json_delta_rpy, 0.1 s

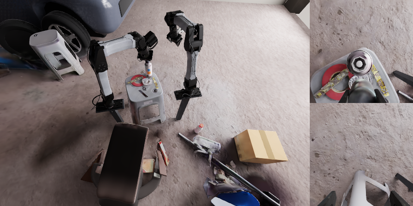R 399 -283 203, 25 -26 -93, -82 -58 -5, 71. L 236 -24 208, 46 -17 -87, -35 -94 0, 33. Camera -519 50 820, 51 -9 -86, -18 -98 -1

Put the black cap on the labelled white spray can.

{"left": {"position": {"x": 1.8, "y": -0.9, "z": -0.3}, "grip": 0.00}}
